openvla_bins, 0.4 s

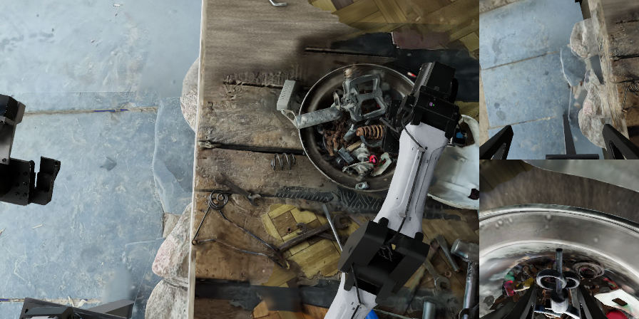R 318 -53 1042, 6 7 100, -18 98 -6, 42. L -331 2 777, 8 -26 96, 98 21 -3, 95. Camera 1068, 0 -21 -98

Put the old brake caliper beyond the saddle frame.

128 128 128 128 128 128 110 128 128 128 128 128 128 255
